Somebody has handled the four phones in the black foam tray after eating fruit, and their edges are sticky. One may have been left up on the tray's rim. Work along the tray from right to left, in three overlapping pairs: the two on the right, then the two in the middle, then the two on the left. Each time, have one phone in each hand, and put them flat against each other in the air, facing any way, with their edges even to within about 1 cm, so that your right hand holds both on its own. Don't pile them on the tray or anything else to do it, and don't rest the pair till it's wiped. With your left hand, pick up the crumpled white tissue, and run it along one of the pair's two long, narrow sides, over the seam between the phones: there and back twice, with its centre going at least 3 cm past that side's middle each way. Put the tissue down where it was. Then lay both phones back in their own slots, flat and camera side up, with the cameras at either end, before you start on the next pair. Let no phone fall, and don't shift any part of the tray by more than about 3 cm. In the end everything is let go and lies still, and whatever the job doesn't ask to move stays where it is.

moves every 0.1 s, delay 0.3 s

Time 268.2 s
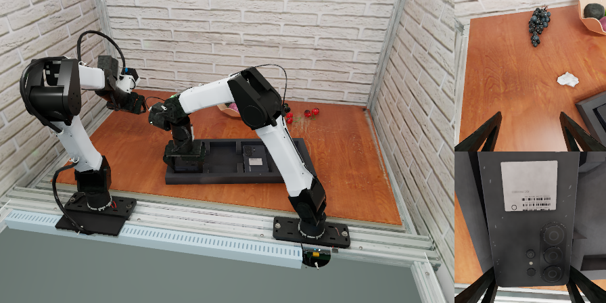C537 R468669453501599513600500498079 L417643507524572565594499467077

R506507500505501498490
R505505499504501498490
R505503498503502499490
R505503499503502499490
R504503499503502499490
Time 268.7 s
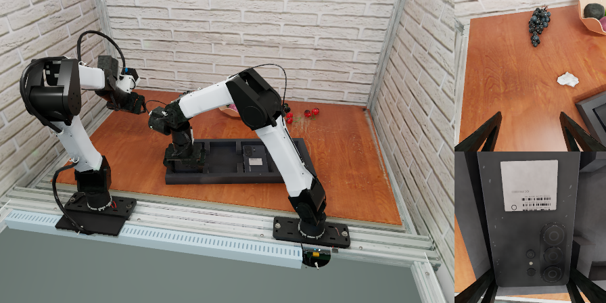C537 R468672453501599516600499499079 L417643507524572565594499467077

R504503498503502499490
R504503498503502499490
R504502498
R503500499
R502499499
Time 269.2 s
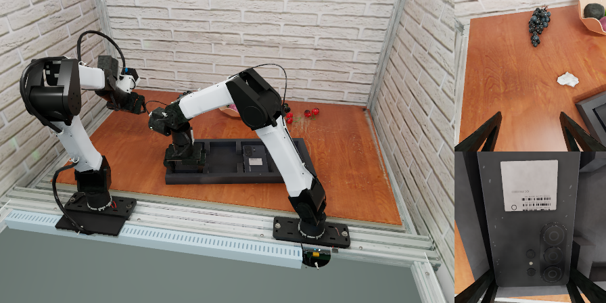C537 R468673453502598518600499499079 L417643507524572565594499467077

R502499499
R502499499
R502499499
R502499499
R502499499
R502499499
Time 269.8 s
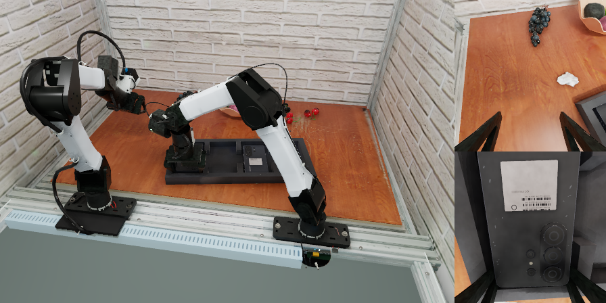C537 R468673453502598520600499497079 L417643507524572565594499467077

R502499499
R502499499
R502499499
R502499499
R502499499
R502499499
R502499499
R502499499
R502499499
R502499499
R501498499499500499514
R501498499
R500494500
R498491500500499500496
R498485501503499501500
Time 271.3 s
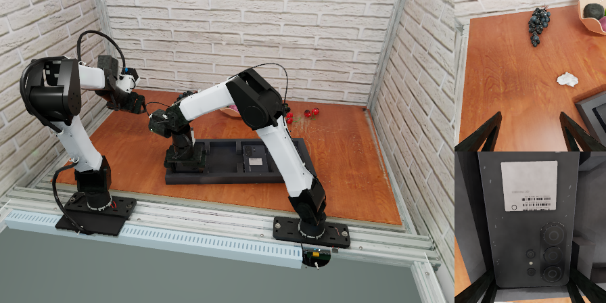C537 R469673453502598520600498497083 L417643507524572565594499466077

R497479502505498501500
R497480506504498500500
R496488509502497499500
R495496519499497498500
R497500527498497498500
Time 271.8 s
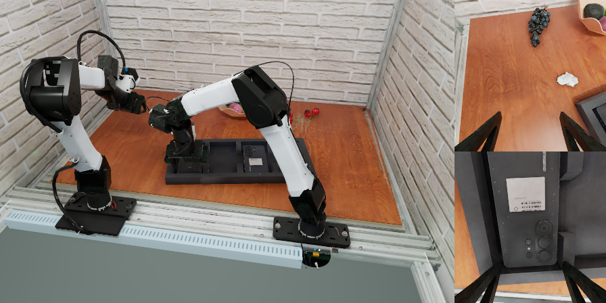C537 R470665453502597524600499498081 L417643507524572565594499466077

R497503534498497498500
R499512537496497496500
R497520535495497496500
R494521534495497497500
R494527523496497498500
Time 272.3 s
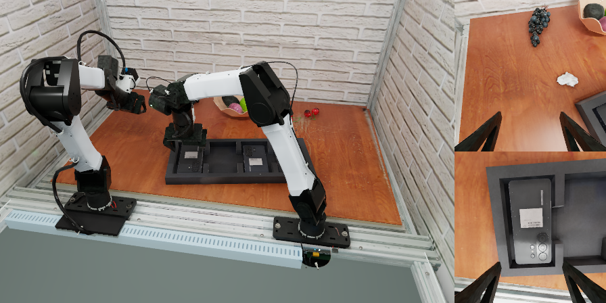C537 R469655463500596528600501497081 L417643507524572565594499466077

R493532513496496499500
R496538502495496498500
R496543498495496498500
R496541498495497498500
R494534500495497499500
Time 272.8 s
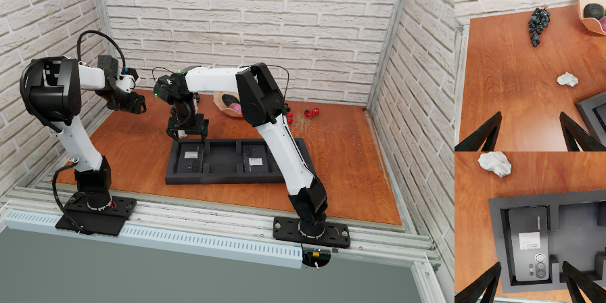C537 R470655472501596529600500496081 L417643507524572565594499466077

R490527503497497501500
R491526502496497501500
R491526502496497500500
R492527501496497500500
R493526500496497500500
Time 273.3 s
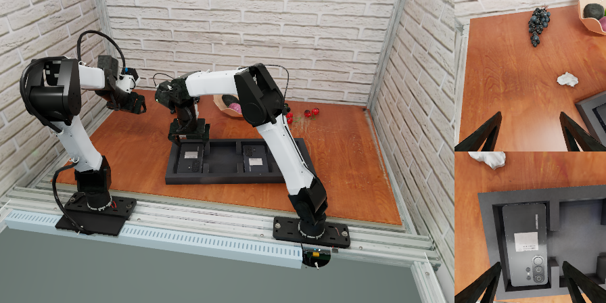C537 R471658472502596528600499496081 L417643507524572565594499466077

R495520500496498500500
R498511499
R499503499
hold
hold
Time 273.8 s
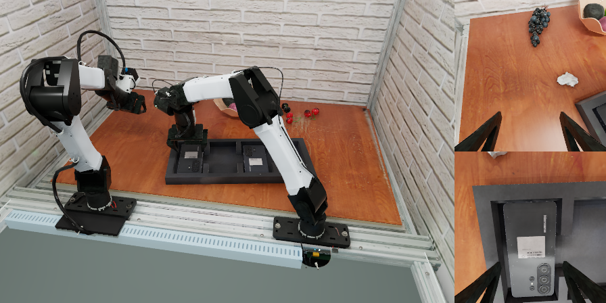C537 R469665472502597524600498500081 L417643507524572565594499466077

hold
hold
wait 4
R502500500500499500512
R504500499500498500512
R503503500501498500507
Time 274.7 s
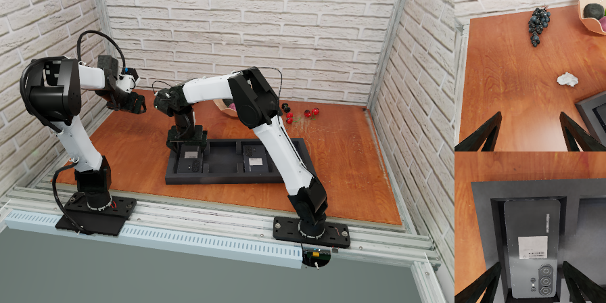C537 R468665471501597524600499500081 L417643507524572565594499466077

R501504501
R498504502
R497505502502499502500
R499507501
R499508501
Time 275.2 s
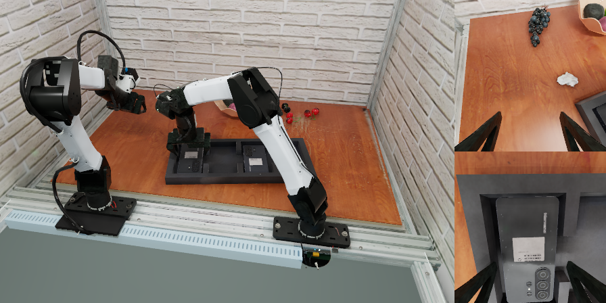C537 R470668471502597523600498501092 L417643507524572565594499466077

R498507501
R497506502
R497503502
R498503501
R499503500
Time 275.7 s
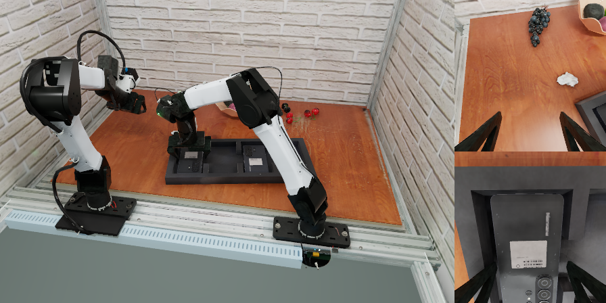C537 R470671471502597524600498501092 L417643507524572565594499466077

R500502500
hold
hold
hold
hold
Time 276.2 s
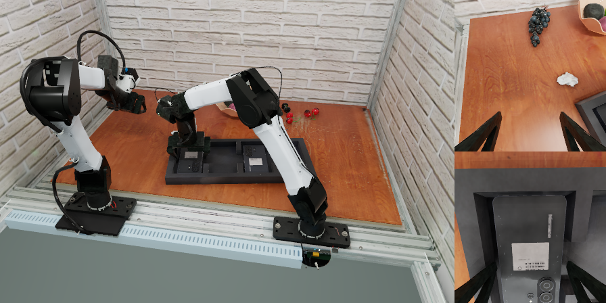C537 R469672471501597524600499501092 L417643507524572565594499466077

hold
hold
hold
R500499500500500500460
R500499500500500500460
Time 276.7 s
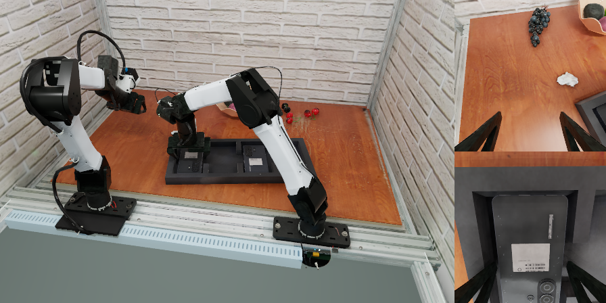C537 R469672471501597524600499502092 L417643507524572565594499466077

R502500500500501499460
R502500500500501499460
R502500499500501499460
hold
hold
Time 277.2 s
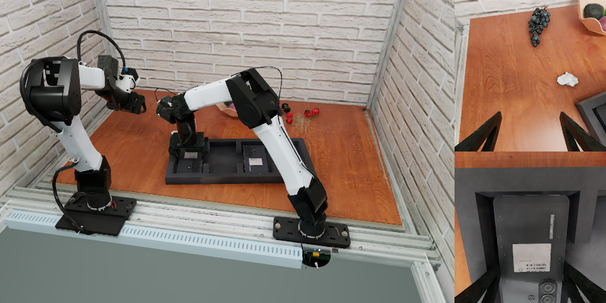C537 R469672471500597524600500502078 L417643507524572565594499466077

R502498501
R502497501
R504492501499500498490
R504487502
R506477502498500497490
R505468503498501498490
R502463508501501500490
R500463512502501503490
R512473506500499503490
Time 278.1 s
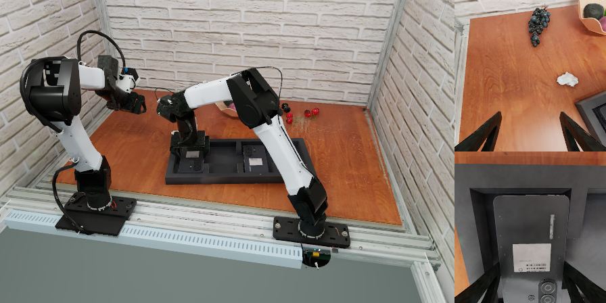C537 R471668471503598522600496502078 L417643507524572565594499466077

R523478501498497504490
R542481494496496504490
R552478489494496505490
R547478493497497507490
R538482498499498508490
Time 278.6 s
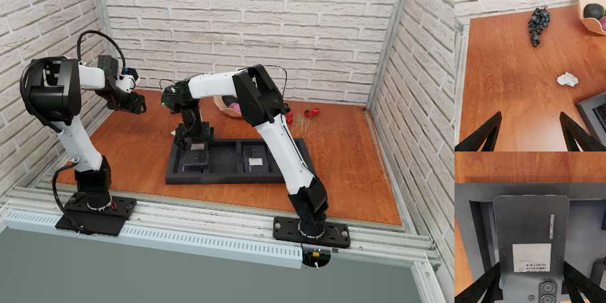C537 R480664471507598517600493501078 L417643507524572565594499466077

R520495499500498508490
R507506499500498507490
R495505500501497507490
R490498502502497507490
R488492505503498507490
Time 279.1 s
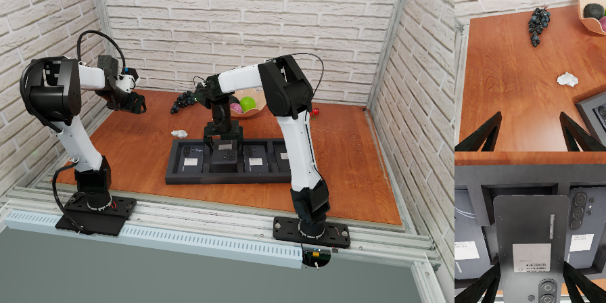C537 R500663468507599510600493499078 L417643507524572565594499466077

R489490505503498506490
R490490504503498506490
R491490503502498506490
R492490503502499505490
R494491502502499504490
